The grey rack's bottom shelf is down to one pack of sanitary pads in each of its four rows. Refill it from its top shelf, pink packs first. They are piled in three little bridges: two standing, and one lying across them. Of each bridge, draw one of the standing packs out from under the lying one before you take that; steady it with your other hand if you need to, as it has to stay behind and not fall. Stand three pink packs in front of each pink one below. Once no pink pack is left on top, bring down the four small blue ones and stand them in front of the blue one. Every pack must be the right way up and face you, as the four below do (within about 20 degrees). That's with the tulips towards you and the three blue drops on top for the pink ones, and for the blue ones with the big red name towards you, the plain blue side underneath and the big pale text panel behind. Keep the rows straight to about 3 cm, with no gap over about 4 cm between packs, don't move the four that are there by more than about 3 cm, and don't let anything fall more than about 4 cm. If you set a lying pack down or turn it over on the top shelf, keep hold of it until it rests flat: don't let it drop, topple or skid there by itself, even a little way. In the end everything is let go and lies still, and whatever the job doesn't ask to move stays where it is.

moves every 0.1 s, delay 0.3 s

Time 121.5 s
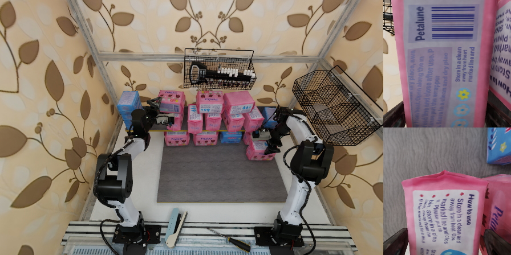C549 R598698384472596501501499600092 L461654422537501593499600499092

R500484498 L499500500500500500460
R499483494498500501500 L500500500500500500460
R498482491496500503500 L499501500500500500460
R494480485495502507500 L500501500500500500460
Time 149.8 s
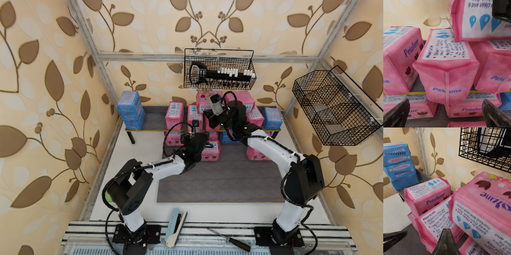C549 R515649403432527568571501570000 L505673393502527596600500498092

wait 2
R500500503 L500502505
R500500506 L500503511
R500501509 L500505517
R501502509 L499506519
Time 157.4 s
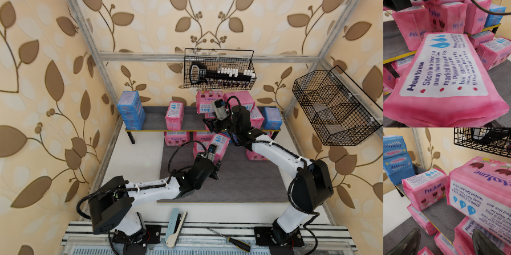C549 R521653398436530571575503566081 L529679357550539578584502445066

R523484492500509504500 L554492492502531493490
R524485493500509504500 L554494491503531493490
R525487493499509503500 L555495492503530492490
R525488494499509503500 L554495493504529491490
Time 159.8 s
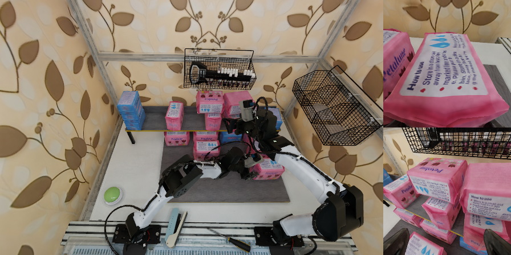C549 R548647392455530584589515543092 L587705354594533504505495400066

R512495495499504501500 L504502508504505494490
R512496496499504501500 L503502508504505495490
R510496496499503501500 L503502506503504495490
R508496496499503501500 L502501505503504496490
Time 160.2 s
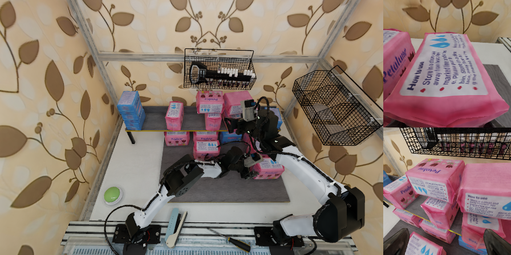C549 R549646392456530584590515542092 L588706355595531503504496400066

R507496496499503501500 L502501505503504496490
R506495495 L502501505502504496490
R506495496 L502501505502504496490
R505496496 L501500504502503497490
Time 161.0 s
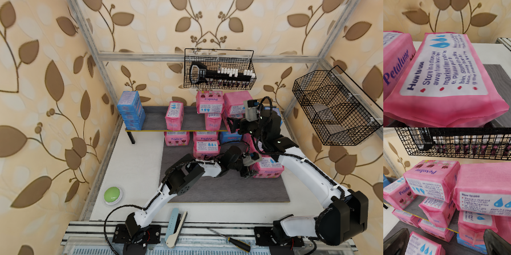C549 R551645391458530585591516539092 L588707357596528501501498400066

L501498500
L501498500
L501498500
L500498500
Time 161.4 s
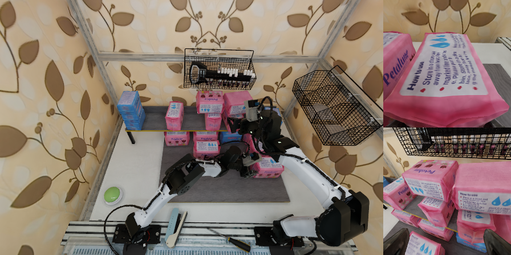C549 R552645391458531586591517538092 L588707357596527500501499400066

hold
L500498500
R504500500 L500499500500500500527
R509500500 L501500500500500500527
R514500499 L501500500500500500523
R516500497 L499505499
R517500494501497500500 L497510498498500503500
R518499492502496500500 L497513498497500504500
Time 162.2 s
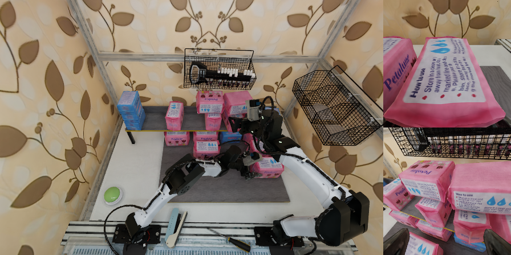C549 R554645392460531586592517536092 L589705358597525500500500400091

R518499492502495500500 L497504498497500504500
R517498492503495500500 L497495498497500504500
R516498493503495500500 L496481498497499503500
R516498492503494499500 L497464499
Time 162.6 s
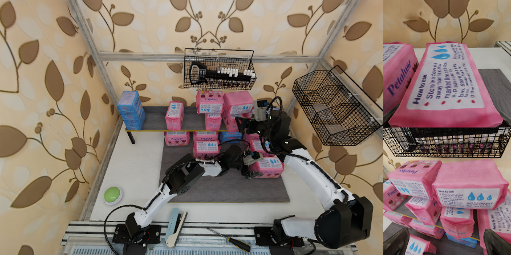C549 R564646392463531587593518533092 L589704358597524500500501400092

R517497493504494499500 L489452500
R517497493504494499500 L481443501499497498500
R515500493505495499500 L469448501499493496500
R514501493505495499500 L460464499497489497500
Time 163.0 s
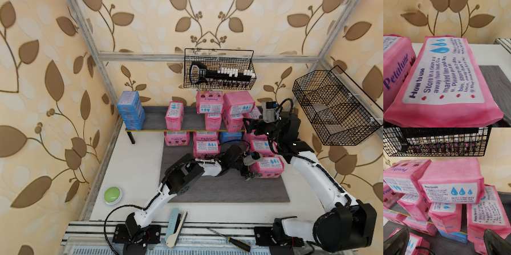C549 R571647391463531588593518533092 L589704357596528499500498400092

R513503493506495499500 L458475500496485497460
R514502493508496498500 L460474502497481496460
R512504493509496498500 L465463508499477494460
R510506493510496497500 L468451514502474492460
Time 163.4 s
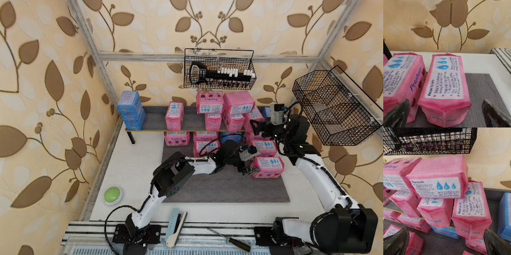C549 R581650389463530588593519532092 L578691356596526505506497400073

R508507494512497497500 L474443519504472491460
R507507494513497497500 L476444520504471491476
R506507494513498497500 L479449523503471493495
R506505495514498496500 L482455522502471494500
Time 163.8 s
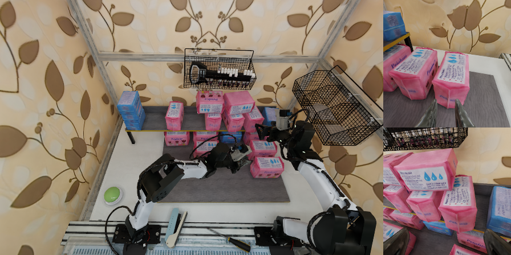C549 R586655388465528589593517531092 L569684358595524522524497403015

R505505495515499496500 L487461525501470495500
R504506496515500495500 L492462529501470495500
R502507497515501495500 L497461534502470495500
R501508498516502495500 L500466537502469495500
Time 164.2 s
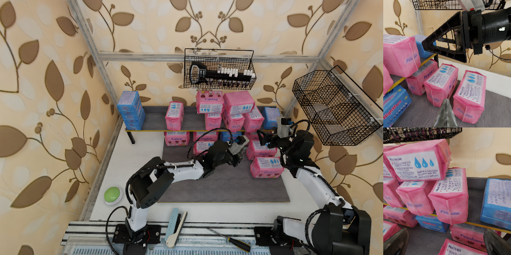C549 R590663386467523592594514530092 L565670365587515547547500412000

R500510500516505495500 L503481541500470497500
R498513502515507495500 L505497541498470500500
R493507507515509496500 L505504541497471501500
R489500510515510496500 L504502540498472501500
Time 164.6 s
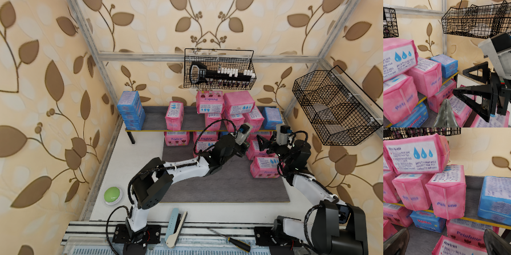C549 R591669384469515594595509530092 L567653375573504569569500427000

R491491513514509497500 L502501537499475500500
R495487512512509498500 L500502532499479500500
R499486511510508499500 L498506526498482502500
R499488510507505499500 L497509522498486503500
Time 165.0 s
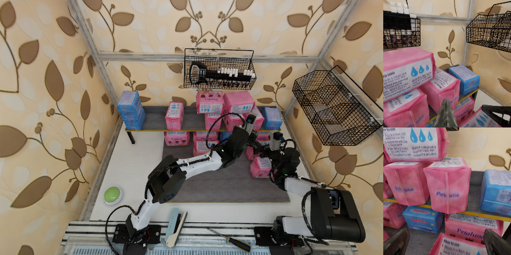C549 R588677385476509597597505524092 L571650388553500585585499447000

R500490509505503499500 L496510519497489503500
R499489509505502499500 L496512515497492504500
R497488510505501499500 L496512514497494504500
R496488509505500499500 L495512512497494504500
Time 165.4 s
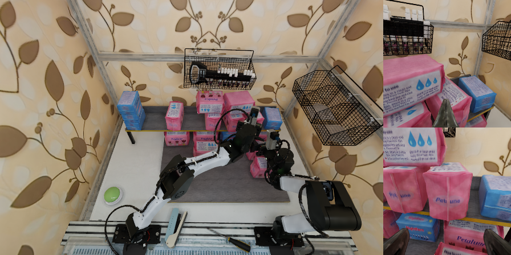C549 R587676387482504598598502518092 L573647396540497591591496460000

R496489509504500499500 L494512512498495504500
R496490509504500499500 L494512512498496504500
R496490509504500499500 L495512512498497504500
R496492509504499499500 L495511512497497504500
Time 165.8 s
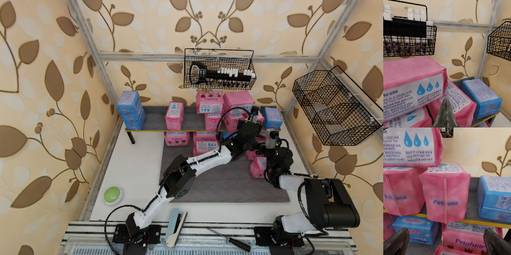C549 R587676389483504599599502516092 L573647399537497593593496463000

R496491507504499499500 L496511509497498504500
R496490506504499499500 L498511505497498504500
R496489505504499499500 L499512503497498504500
R496489505504499499500 L499512502498498503500
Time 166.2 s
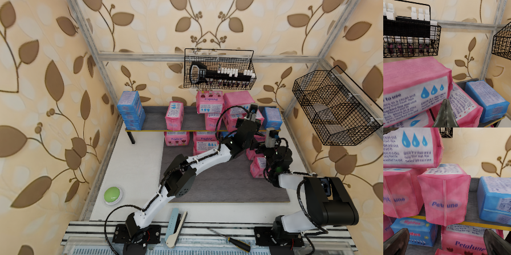C549 R587676390484504599599502516092 L572647402535497594594497465000

R496490504504499499500 L499511502498498503500
R497492504503499499500 L499512502498499503500
R498496502 L500512502498499503500
R499499501 L500510501498499503500
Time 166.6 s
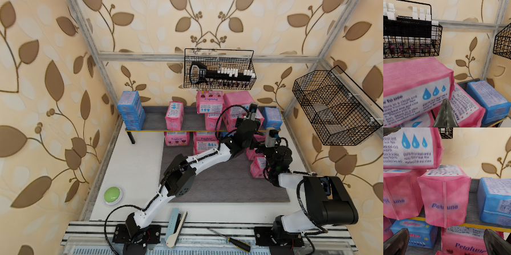C549 R587675391484503599599502516092 L572647403535497594594497465000

L500508501
L499504501
hold
L499497500
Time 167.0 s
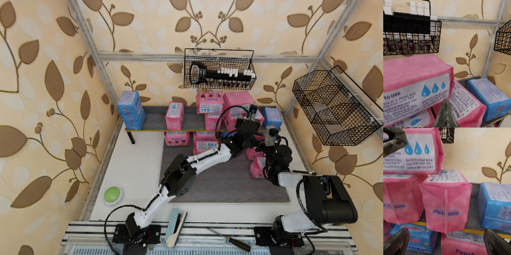C549 R586674392483501599599501517092 L572650403535500594594499465000

L499497500
L499497500
L499497500
L500497500
L500497500
L500497500
L500497500
L500497500
L500497500
L500499500
hold
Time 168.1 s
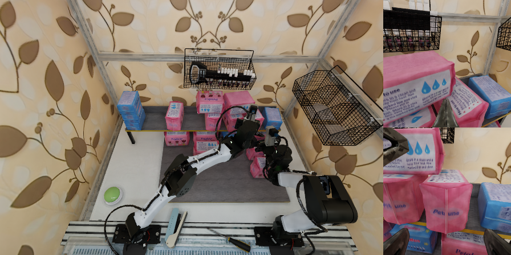C549 R586674392483501599599501517092 L572651403534500594594499466000

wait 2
R500501506 L500500503
R499502512 L499500506
R498501518 L499501509
R497498520501499500500 L499504511
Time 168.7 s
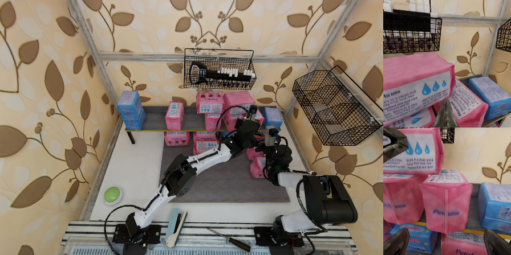C549 R586674392483501599599501517092 L572650403534500594594499466000

R496495522 L500507511499502501500
R496495521 L501508509499502502500
R497496516 L503508506499503502500
R497498513 L504506504499503501500
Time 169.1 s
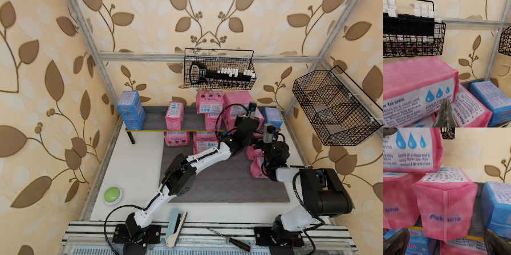C549 R586675397483502598599501517092 L571648406533498595595498467000

R498499511 L505505503499503501500
R498499511 L504504503499503501500
R498500510 L503505504
R499500510 L503506504
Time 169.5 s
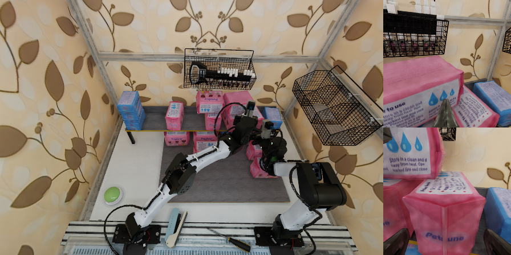C549 R585674403482501598598501518092 L570649408533499594594498467000

R499501510 L503506504
R500501510 L503506504
R500502507 L504506503
R501503504 L503505502
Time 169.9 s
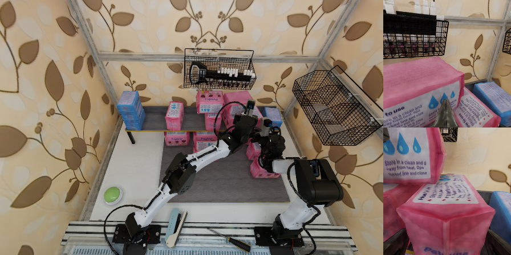C549 R584674406481500598598501519092 L570649409533499594594498467000

R501504502 L503505501
R502504502 L503505501
R502504502 L503505501
R502504501 L503505501
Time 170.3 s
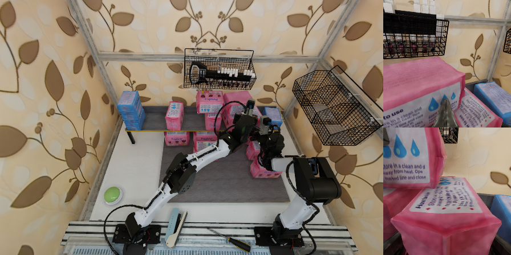C549 R583673408481499598598500519092 L570649410534499594594498466000

R502504501 L502504500
R501503500 L502503500
hold
hold
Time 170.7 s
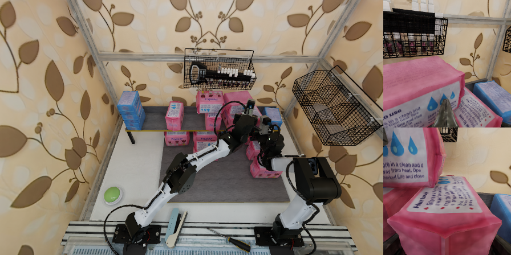C549 R584674408482500598598501518092 L571650410534500594594499466000

R500500500500500500460
R500499500501500500460
R501500495501500500460
R502501491501500500460
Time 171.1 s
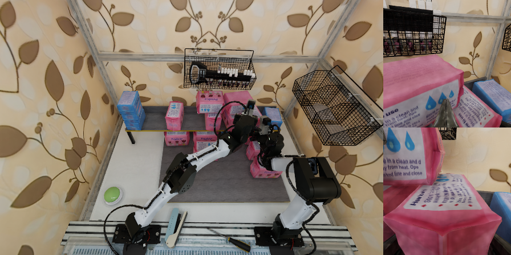C549 R584674408482501598598501518075 L571651410535500594594499465000

R503501483501500500460
R504502475500500500460
R506502468500500500460
R507502464
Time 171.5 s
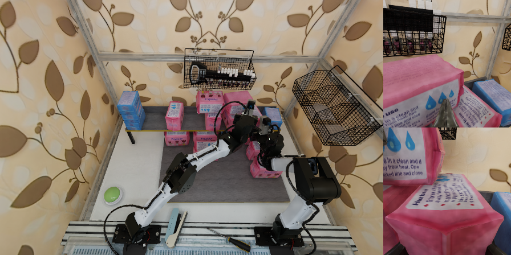C549 R584674408482501598598501518066 L571651410535500594594499465000

R507502461
R508502459
R509502458
R508502460
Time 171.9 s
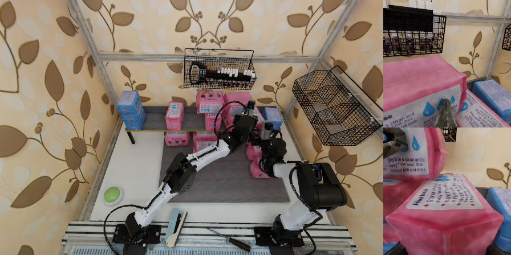C549 R585674399483500599599501517067 L571651410535500594594499465000

R506501470
R504499474
R503497476
R503497476
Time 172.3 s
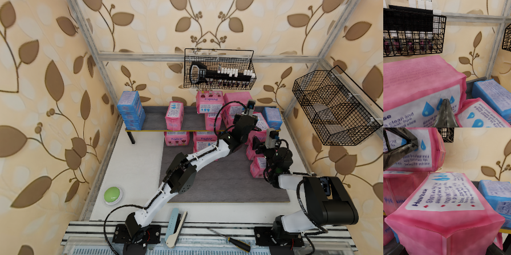C549 R587675388484501599599500516066 L571650410535500594594499465000

R502496478
R501496485
R501491484
R502485482
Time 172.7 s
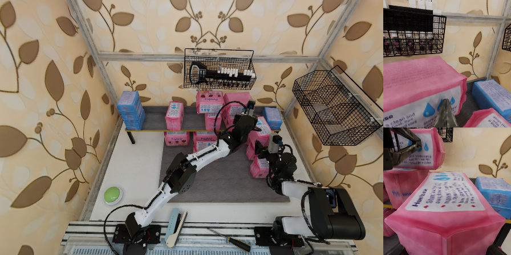C549 R589675382484502599599501516066 L571650410535500594594499465000

R501486484
R500489489502498500490
R499496493
R499498495
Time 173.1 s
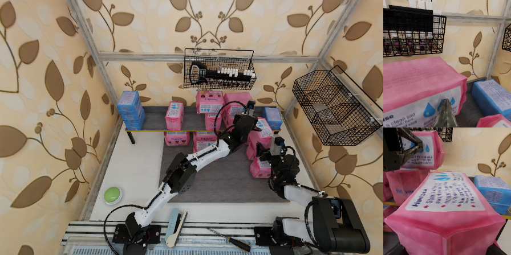C549 R589673379484502599599501516066 L571650410535500594594499465000

R499493495503498501490
R499490495505498500490
R499489495505499500490
R499490496505499500490
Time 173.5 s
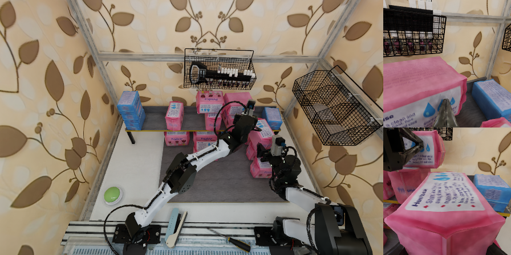C549 R589674378483505598599501517066 L571650410535500594594499465000

R499491498504499500490
R500494499503500500490
R501496500
R501498500
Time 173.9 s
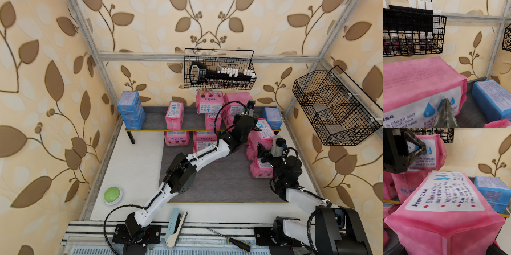C549 R589673377482503598598501518066 L571650410535500594594499465000

hold
hold
hold
hold
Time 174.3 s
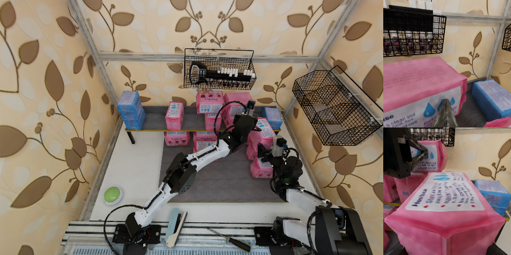C549 R589671376482501598598500518066 L571650410535500594594499465000

R500500497 L501500492
R500499493 L503500483
R499499489 L498499473496501499500
R499502487 L490490465492502497500
R495507487496500497490 L482471461488504493500
R491511487494501495490 L475456463485504489500
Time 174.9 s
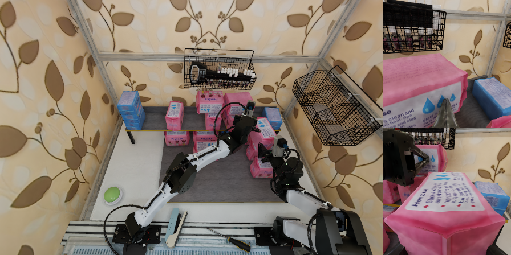C549 R589669375482498598598500518066 L571655409535503594594500465000

R487513489494502491490 L472458469481504487540
R484514490493503489490 L474476471477505489540
R486517493493504487490 L476498474473506493540
R488518494492506486490 L476513476471506496540
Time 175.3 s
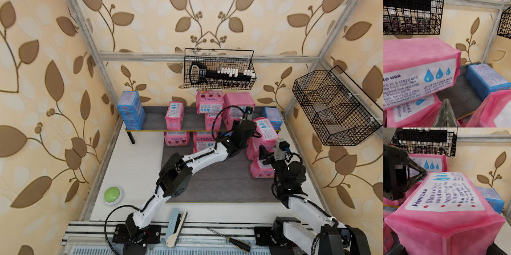C549 R587666370481495598598497519066 L568653400539513591592492462008

R490518495493506485490 L474516478470506497540
R490517494493507485490 L472510478471506495527
R490515495494507484490 L471500476472506493511
R490513495495507484490 L471492474474505492500
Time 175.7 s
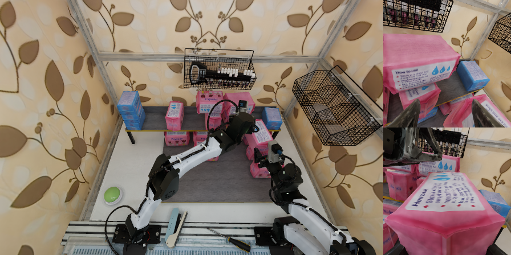C549 R580666367480497598597486519066 L563649393545530584589475461074

R490512495495507484490 L472487473474505491500
R491509495496507484490 L473486472474506491500
R491506495497507484490 L474488472474506491500
R491503496497507484490 L473491471474506491500
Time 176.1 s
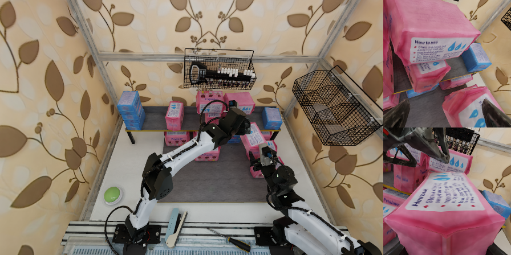C549 R573668364482502598594472518066 L555654388551551569585459468092

R491501496498507484490 L474492470474506492500
R490499497499507485490 L475490469474507492500
R489496498499507485490 L476489469474507491500
R489495498499507485490 L476489469474507491500
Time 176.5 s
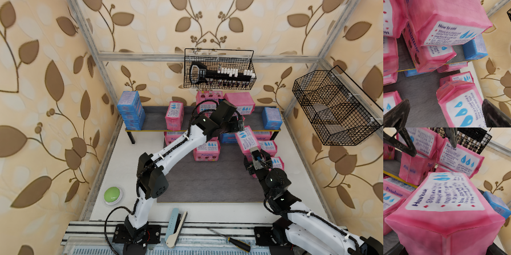C549 R568670361483506598590461518066 L549654385557562555581446477092

R489494498500507485490 L476491468473507491500
R489495497500507485490 L477490467473507491500
R488497497499507484490 L479491466473507491500
R488495497500506485490 L481493466474507492500
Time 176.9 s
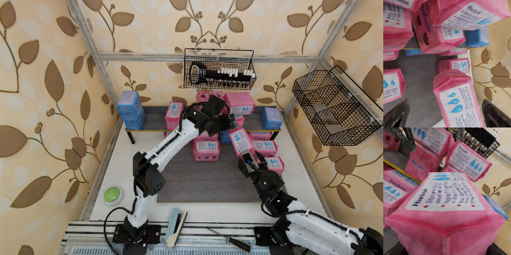C549 R563670358486507599584449516066 L543654381563569536576436489092

R494493499500506489490 L487494471480506494500
R496494500500506490490 L493497474483505495500
R496495500500506491490 L498501477485505495500
R493496500499504491490 L499504480486504496500
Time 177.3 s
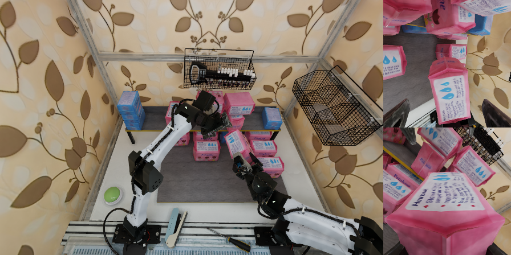C549 R558670356488509599577437515066 L537653376569570517571429503092

R494496500499503493490 L498505484488503497500
R496496500499503494490 L499509487490503499500
R495497500499503493490 L500512489492502501500
R493499500499503492490 L502514490493502501500
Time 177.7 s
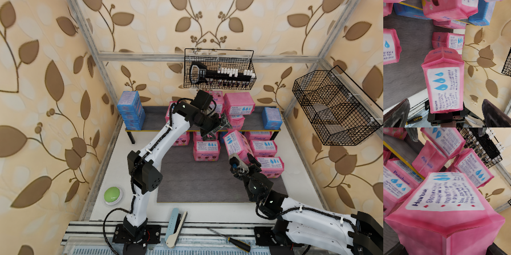C549 R556670356491509599572432513066 L537652372574567508567426508092

R493499500499503493490 L502516491494501502500
R496498501499503495490 L502515491494502502500
R498495502499503497490 L501510493496502501500
R499494502500503498490 L501508494496501501500
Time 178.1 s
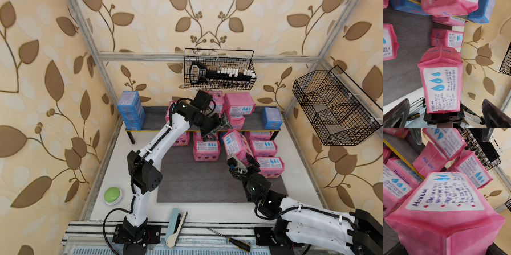C549 R554670355492509599569428512067 L537653372574567505566426511092

R498496502499502498490 L501507493496502501500
R498498502499502497490 L501507493497502501500
R498499501 L500507494497502501500
L500507495497501501500
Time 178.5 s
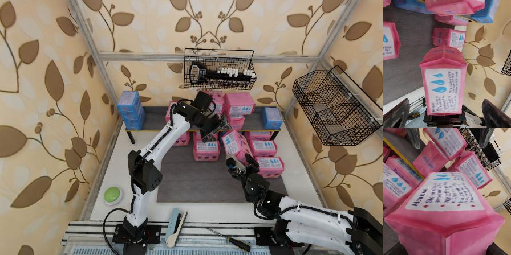C549 R554669355494509599568428511067 L537654371574567505566426511092

R500503500 L500504495
R500503500 L500502496
L500500497
L500498498
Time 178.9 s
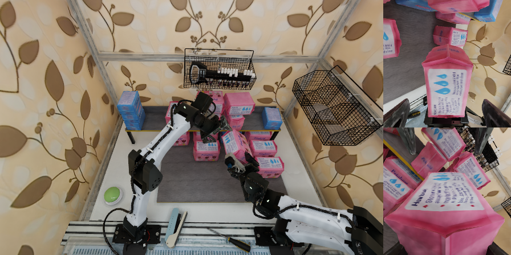C549 R554668355495509599567427510068 L537656371574568503567427513092

L500498498
L500498499
L499498499
hold
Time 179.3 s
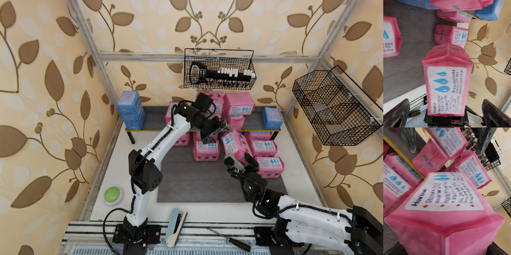C549 R554669355496510599566426510068 L537656370574568502567427513092

hold
L500498500
L500498500
L500498500
L503500501501501498500
L506502501500502497500
L508504501500503497500
L509505502501502497500
L511508503
L511510503
